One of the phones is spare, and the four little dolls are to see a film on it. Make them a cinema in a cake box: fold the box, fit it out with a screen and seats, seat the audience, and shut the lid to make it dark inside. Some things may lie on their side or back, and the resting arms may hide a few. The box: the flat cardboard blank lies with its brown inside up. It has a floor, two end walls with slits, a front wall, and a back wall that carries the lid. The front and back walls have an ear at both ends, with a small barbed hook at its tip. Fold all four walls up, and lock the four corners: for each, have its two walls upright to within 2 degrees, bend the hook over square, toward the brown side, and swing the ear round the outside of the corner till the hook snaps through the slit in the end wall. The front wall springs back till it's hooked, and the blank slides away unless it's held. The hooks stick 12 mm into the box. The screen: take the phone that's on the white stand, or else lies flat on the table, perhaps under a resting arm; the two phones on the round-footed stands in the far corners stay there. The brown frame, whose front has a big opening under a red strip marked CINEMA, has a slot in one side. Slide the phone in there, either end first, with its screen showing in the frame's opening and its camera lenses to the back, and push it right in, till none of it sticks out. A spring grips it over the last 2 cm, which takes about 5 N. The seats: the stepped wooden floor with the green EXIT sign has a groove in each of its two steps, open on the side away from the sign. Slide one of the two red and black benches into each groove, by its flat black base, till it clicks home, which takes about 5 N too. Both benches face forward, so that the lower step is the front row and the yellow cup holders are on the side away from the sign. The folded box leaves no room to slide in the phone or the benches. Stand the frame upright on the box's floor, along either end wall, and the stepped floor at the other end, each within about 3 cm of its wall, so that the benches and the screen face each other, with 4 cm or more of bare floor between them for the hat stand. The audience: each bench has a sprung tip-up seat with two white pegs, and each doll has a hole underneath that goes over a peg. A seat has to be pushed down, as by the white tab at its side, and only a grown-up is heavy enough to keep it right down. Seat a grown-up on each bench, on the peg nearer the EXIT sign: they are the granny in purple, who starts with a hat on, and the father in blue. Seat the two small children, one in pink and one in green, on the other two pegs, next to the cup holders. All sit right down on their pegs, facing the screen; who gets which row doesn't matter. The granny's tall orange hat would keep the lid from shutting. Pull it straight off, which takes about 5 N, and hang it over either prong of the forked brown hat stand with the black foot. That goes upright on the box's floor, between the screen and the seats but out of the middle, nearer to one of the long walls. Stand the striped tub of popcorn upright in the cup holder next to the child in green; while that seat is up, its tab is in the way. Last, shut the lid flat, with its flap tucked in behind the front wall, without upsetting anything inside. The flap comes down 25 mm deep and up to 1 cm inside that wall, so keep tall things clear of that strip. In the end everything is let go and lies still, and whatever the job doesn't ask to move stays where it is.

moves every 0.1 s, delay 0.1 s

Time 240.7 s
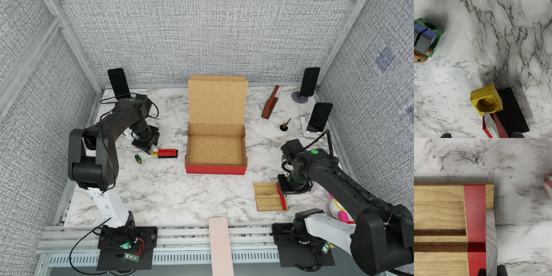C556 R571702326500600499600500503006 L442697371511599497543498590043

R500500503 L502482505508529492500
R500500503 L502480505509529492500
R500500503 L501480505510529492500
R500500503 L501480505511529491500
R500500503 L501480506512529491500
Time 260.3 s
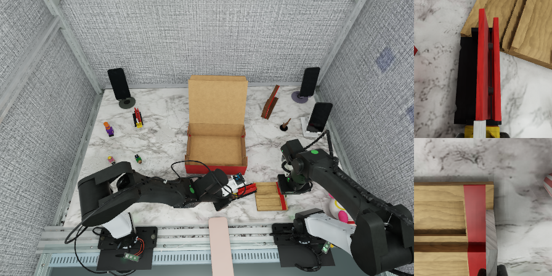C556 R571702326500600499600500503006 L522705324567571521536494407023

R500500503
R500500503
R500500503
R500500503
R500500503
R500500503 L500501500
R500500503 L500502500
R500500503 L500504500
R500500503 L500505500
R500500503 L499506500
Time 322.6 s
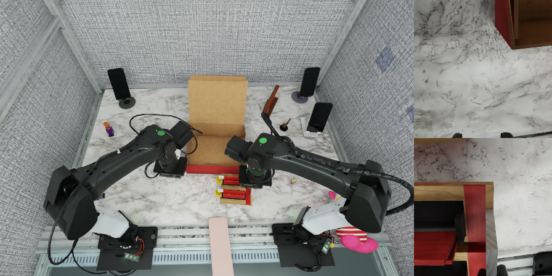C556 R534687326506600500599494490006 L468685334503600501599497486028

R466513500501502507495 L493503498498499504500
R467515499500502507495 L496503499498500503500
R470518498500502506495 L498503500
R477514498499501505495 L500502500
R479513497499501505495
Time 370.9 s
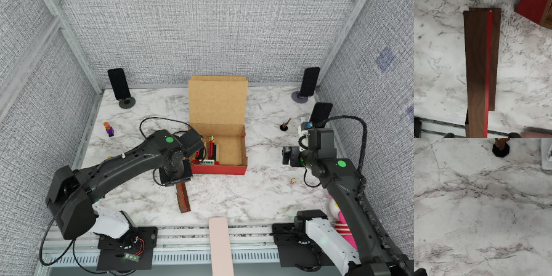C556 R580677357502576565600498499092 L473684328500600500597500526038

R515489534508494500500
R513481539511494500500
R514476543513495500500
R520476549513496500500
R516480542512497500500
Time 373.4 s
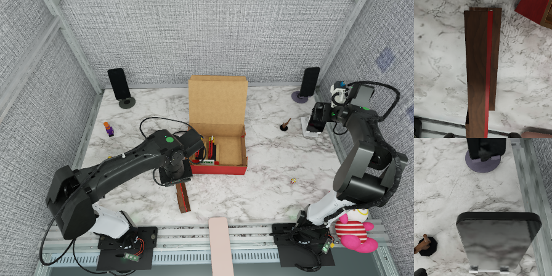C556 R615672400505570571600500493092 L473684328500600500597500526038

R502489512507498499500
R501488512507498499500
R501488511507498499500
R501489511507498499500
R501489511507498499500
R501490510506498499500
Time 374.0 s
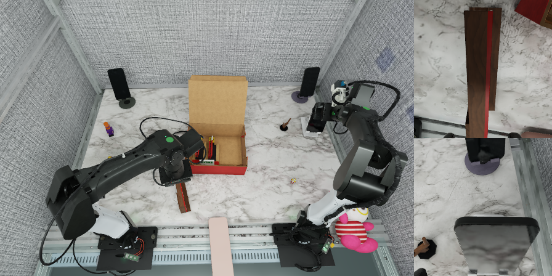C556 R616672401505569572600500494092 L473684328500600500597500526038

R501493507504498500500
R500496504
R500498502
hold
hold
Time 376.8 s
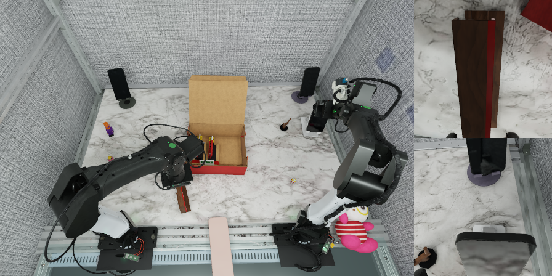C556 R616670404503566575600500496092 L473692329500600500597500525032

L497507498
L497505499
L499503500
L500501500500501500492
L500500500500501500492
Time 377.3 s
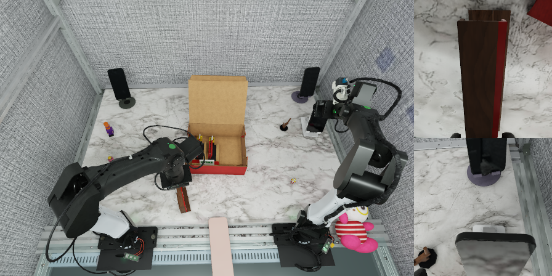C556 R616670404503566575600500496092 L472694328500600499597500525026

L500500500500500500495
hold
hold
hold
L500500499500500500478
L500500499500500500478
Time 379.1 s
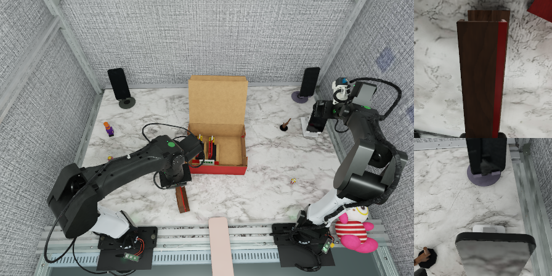C556 R616670404503566575600500496092 L472688328500600499597500525018

L500470489495513489490
L500479484493518485490
L503483482493521483490
L506488482494522481490
L506492480494523480490
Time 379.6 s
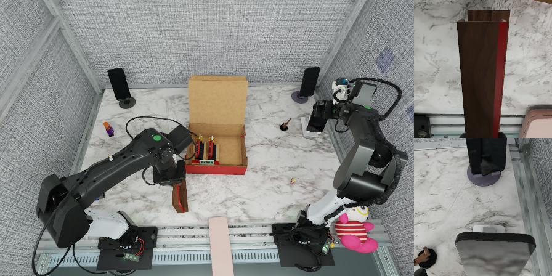C556 R616670404503566575600500496092 L471681325514599492599486509018

L509492483494523479490
L513490486496523478490
L522487494497522478490
L528485499498520479490
L537482507499519478490
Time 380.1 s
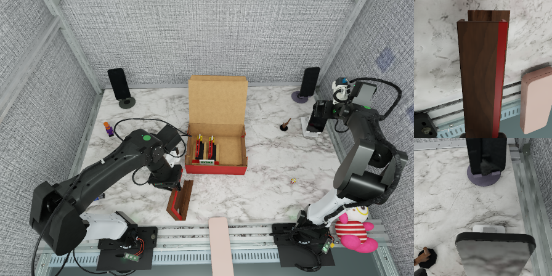C556 R616670404503566575600500496092 L472680320530593478593466488018

L546478515500519476490
L538478515502514479490
L539478516503513479490
L537478514503513479490
L534479513502510482490
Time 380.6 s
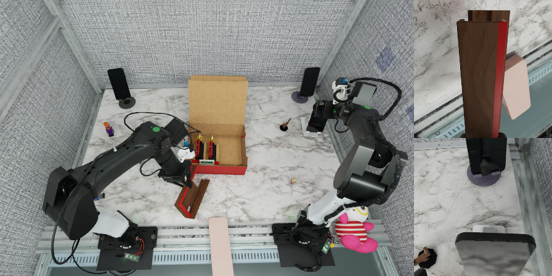C556 R616670404503566575600500496092 L483677323542585469583450475018

L533480512503510482490
L530480510503509483490
L530480511503509483490
L525483509502507486490
L523483508502506487490
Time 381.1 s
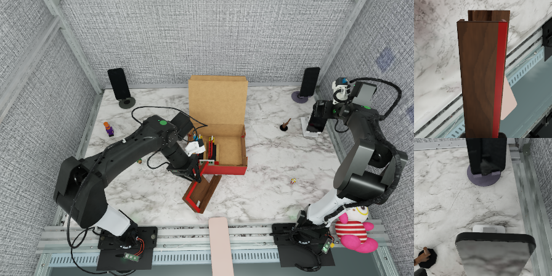C556 R616670404503566575600500496092 L490675326550579465573440469018

L521484506502506488490
L522483507503505488490
L522483507503505488490
L522483507503505488490
L522483507502506488490
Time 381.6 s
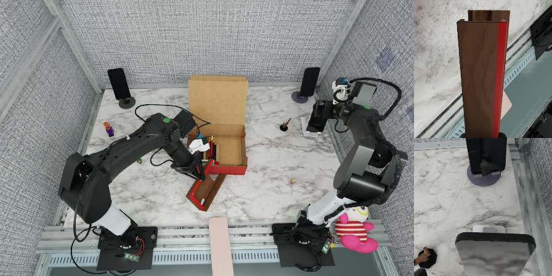C556 R616670404503566575600500496092 L493674327553577464569436466018

L521484506502505489490
L518485505502504490490
L515486503502504491490
L514486503502503492490
L514487503502503492490
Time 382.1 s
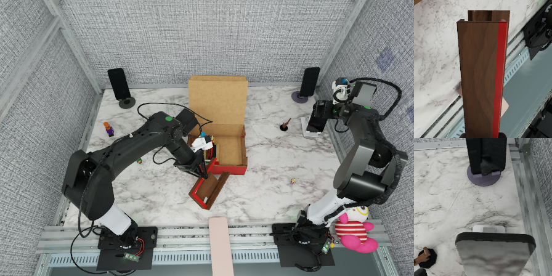C556 R616670404503566575600500496092 L495673328555575463566434464018

L513487503502503492490
L511489502501502493490
L507493501501501496490
L504497501
L502499501
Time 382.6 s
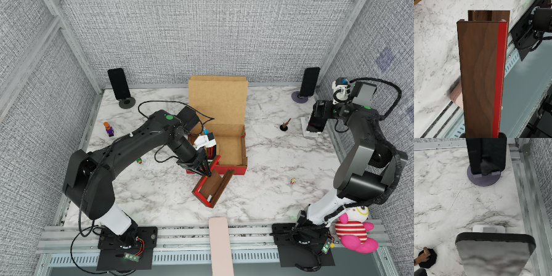C556 R616670404503566575600500496092 L498670329559572463561430462018

hold
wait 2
R501500502500502499500
R502500505500503499500
R503500506500504498500
R504500505500504499500
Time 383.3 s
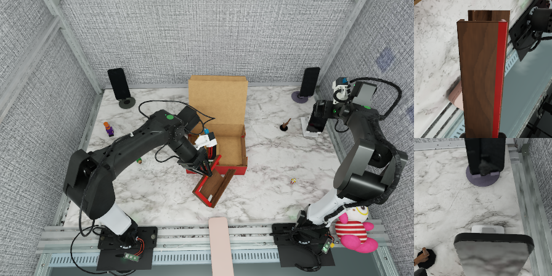C556 R617669404504566575600499495092 L498670329559571463560430462018

R502501504500503499500
R500501503
R500501503
R499500503
R499501503
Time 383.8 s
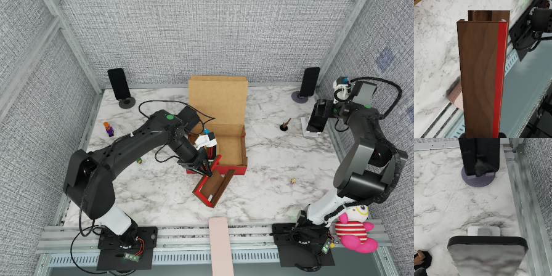C556 R618670404506566574600498493092 L498670329559571463561430462018

R499500503
R500500502
hold
hold
hold
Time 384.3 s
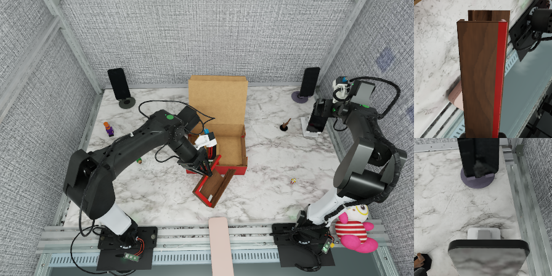C556 R618670405508566575600498492092 L498670329559571463561430462018

hold
hold
R500509503
R500516506
R500521508
R499519505
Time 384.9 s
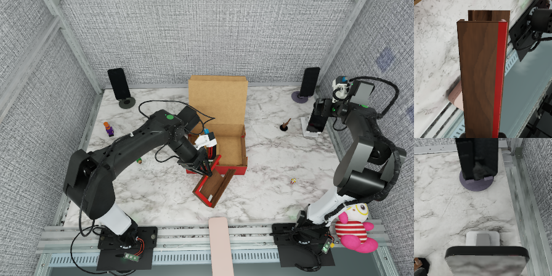C556 R618671407508565575600497492092 L498670329559571463561430462018

R499518502
R499516501
R499516501
R499518500
R499518500
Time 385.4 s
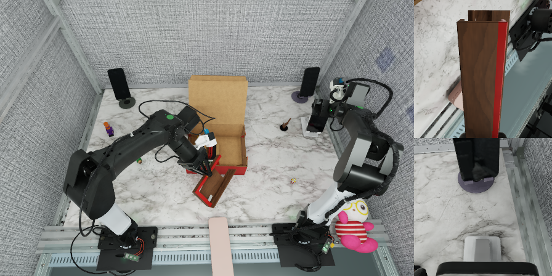C556 R618675409508565576600497492092 L498670329559572463561430462018

R499516499
R498515499
R498515498
R498514497
R499513496497500501500
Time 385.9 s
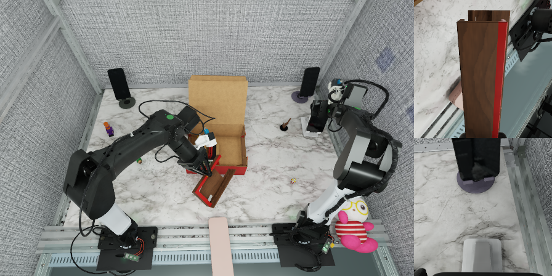C556 R618677411508564576600497492092 L498670329559572463561430462018

R499511495497500501500
R498510495
R498510495497500501490
R498509495498500501490
R498509495498500501494
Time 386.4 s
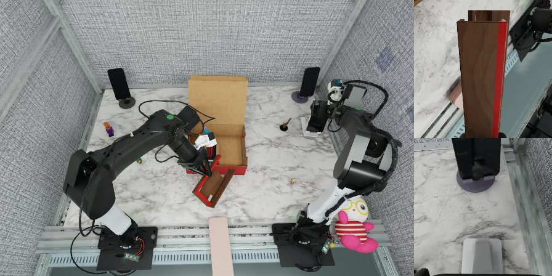C556 R618678411508565576600497492085 L498670329559572463561430462018

R499507496
R500502499
hold
R500499500500500500491
R500499500500500500491
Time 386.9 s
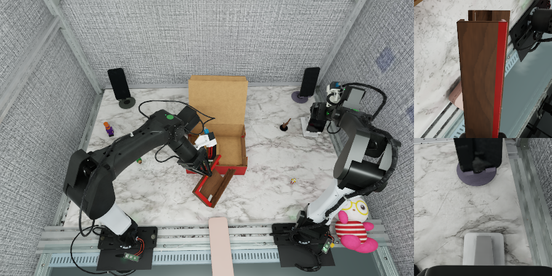C556 R618680410507566574600498492081 L498670329559572463561430462018

R500499500500500500495
hold
hold
hold
R500499500500500500460
R500499500500500500460
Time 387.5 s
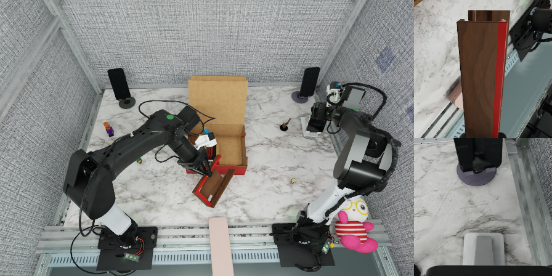C556 R618680410507566575600498492073 L498670329559572463561430462018

R500500500500500500460
R500500500500500500460
R500500500500500500460
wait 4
R500494502
R500489503
R500484504
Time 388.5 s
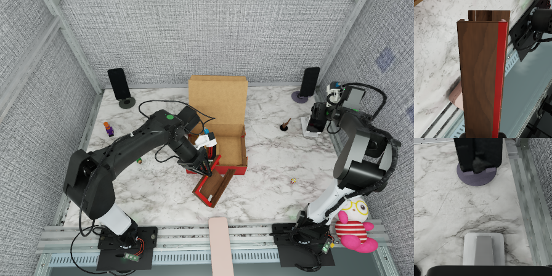C556 R618680410507567574600498492073 L498670329559572463561430462018

R500480505
R500475508
R501473509
R501472509
R501473509
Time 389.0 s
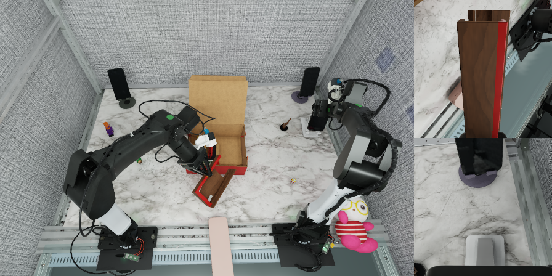C556 R618676410507568573600499492073 L498670329559572463561430462018

R501473509
R500473509
R500478507
R501483505
R501488504
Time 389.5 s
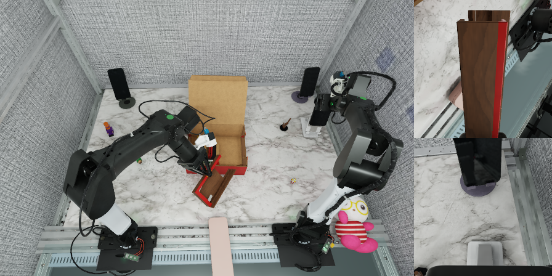C556 R618671412507568573600499492073 L498670329559572463561430462018

R501487504
R501486505503500499490
R502486506503500499490
R501487506504500499490
R501490504503500499490
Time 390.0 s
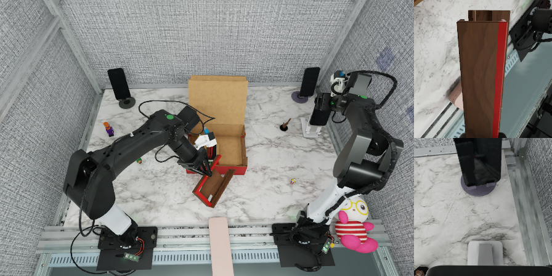C556 R618669413507568573600499492073 L498670329559572463561430462018

R500496502
R500496502
R500496502
R501496502
R501496502
R501496502
R501497501
R501498501
hold
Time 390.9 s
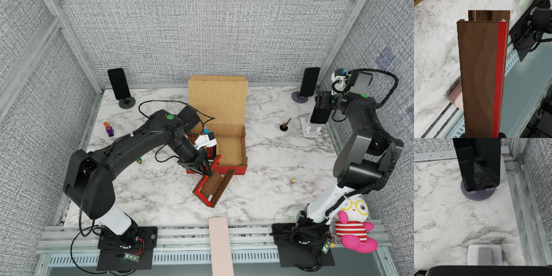C556 R618668413507567574600498492073 L498670329559572463561430462018

hold
hold
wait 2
R500490487
R500481475
R486477468497500504490
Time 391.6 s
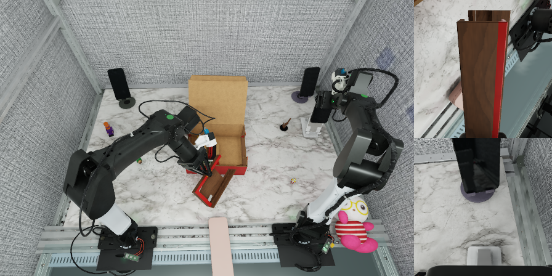C556 R618667413507566575600498492073 L498670329559572463561430462018

R473478462493499507490
R468488465491498510490
R461500468487497513490
R455505471485497516490
R454503472485497516490
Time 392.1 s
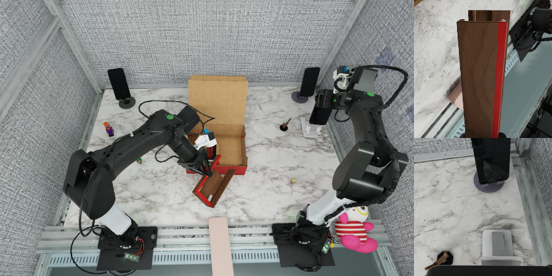C556 R611659404503570572600504492073 L498670329559572463561430462018

R451499470486498517490
R451497468486498518490
R453496468486498517490
R453497468485498518490
R452499467484499518490
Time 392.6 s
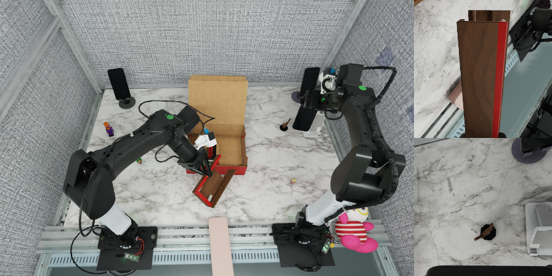C556 R594659399489578562598520493073 L498670329559572463561430462018

R453501467484499518490
R452501466484499518490
R452500465483499518490
R454499466484499517490
R453498465483498518490
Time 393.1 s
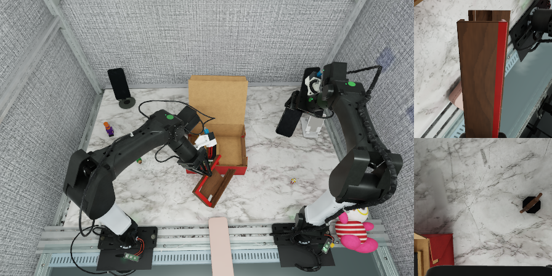C556 R576659393473582550593536490073 L498670329559572463561430462018

R452499464482499518490
R455499465482499517490
R454502465482499518490
R454504464481499518490
R457506466481499517490
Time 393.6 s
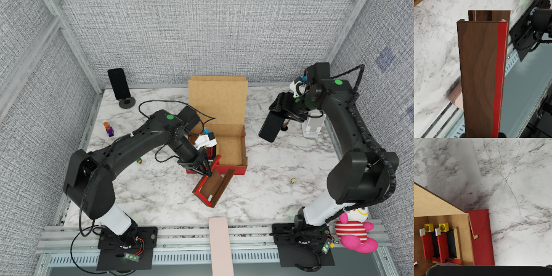C556 R559659387458582539585550486073 L498670329559572463561430462018

R457513464479498517490
R458521463478498518490
R463525464478498517490
R463527466479498517490
R464525471481498517490
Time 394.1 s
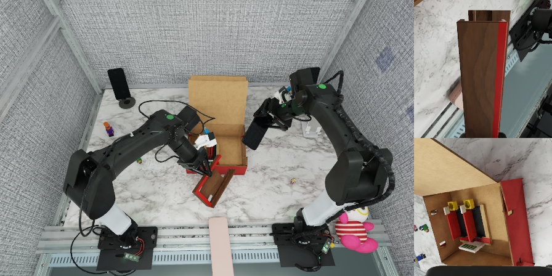C556 R546663381446580526577560479073 L498670329559572463561430462018

R465525473481497516490
R473518477484498513490
R477517479485498512490
R480520479485498511490
R481522478484497510490
